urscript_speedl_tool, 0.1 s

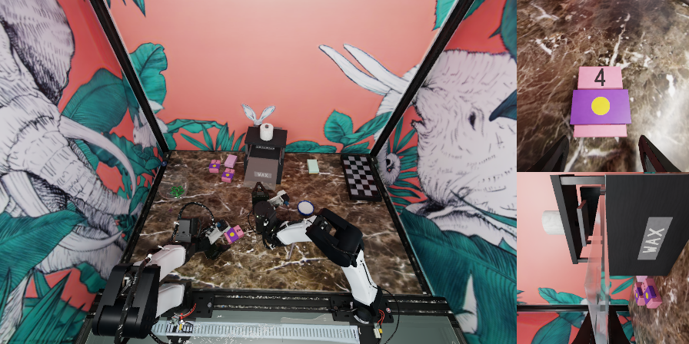R 9 713 524, -8 1 100, 1 100 -1, 8. L -131 844 343, 63 67 39, 54 -2 -84, 69. Camera 863, 1 77 64, 100 -1 0

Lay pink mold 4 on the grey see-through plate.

speedl(in_tool([0.000, 0.000, 0.000, 0.00, 0.00, 0.00]), a=5) # right
rq_move(255) # right
speedl(in_tool([0.007, 0.002, -0.007, 0.02, 0.02, 0.01]), a=5) # left
rq_move(70) # left
